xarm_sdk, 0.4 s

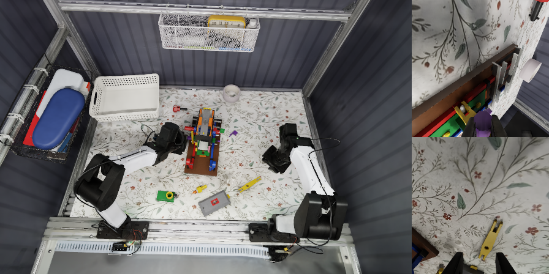R 257 -283 104, 11 20 -97, -66 -72 -22, 33. L 392 73 76, 63 -39 -67, 70 -7 71, 16. Camera -100 -15 981, 48 -1 -88, 2 -100 2
right.set_servo_cartesian([257.1, -283.2, 104.4, -167.2, 2.8, -41.7])
right.set_gripper_position(308)
left.set_servo_cartesian([392.2, 73.1, 76.1, 133.5, 13.3, 70.4])
left.set_gripper_position(143)

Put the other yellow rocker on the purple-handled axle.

right.set_servo_cartesian([241.6, -285.8, 85.6, -178.8, 19.0, -56.0])
right.set_gripper_position(311)
left.set_gripper_position(0)
